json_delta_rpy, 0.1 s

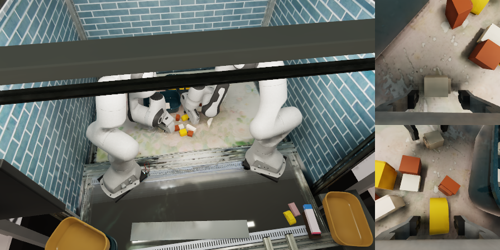R 343 -4 36, 7 21 -97, 95 29 13, 52. L 276 170 25, 0 1 -100, -70 -71 0, 63. Camera -571 113 1191, 59 -8 -81, -13 -99 0

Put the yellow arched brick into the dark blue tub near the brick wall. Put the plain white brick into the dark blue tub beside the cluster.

{"right": {"position": {"x": 0.5, "y": -0.2, "z": 0.2}}, "left": {"grip": 0.81}}
